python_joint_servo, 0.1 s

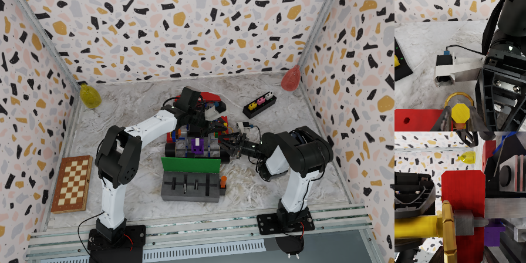R joints 12 107 18 86 -53 89, 301 -101 112, 42 91 -2, -1 -2 -100, 36. L joints -37 120 90 -15 49 35, 340 -115 153, -8 -88 -46, -100 8 1, 18. Camera -157 17 910, 54 -3 -84, -8 -100 -2
right.servo_j([0.209, 1.870, 0.318, 1.509, -0.923, 1.547])
right.gripper.move(0.036)
left.servo_j([-0.645, 2.092, 1.576, -0.268, 0.850, 0.613])
left.gripper.move(0.018)

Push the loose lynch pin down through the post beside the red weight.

right.servo_j([0.209, 1.873, 0.319, 1.515, -0.933, 1.549])
right.gripper.move(0.025)
left.servo_j([-0.645, 2.087, 1.570, -0.270, 0.838, 0.611])
left.gripper.move(0.034)
